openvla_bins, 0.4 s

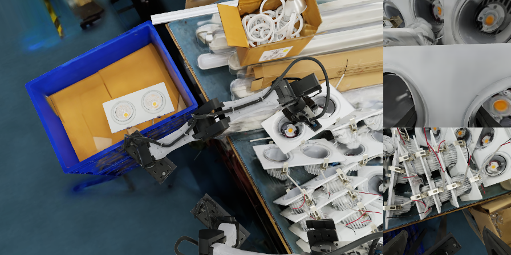R 354 299 684, 49 9 87, 18 96 -20, 91. L 428 -35 971, 64 44 63, -72 63 29, 59. Camera 1056, 0 -20 -98

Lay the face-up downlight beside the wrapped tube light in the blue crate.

128 128 128 128 128 128 255 128 128 127 128 129 128 6
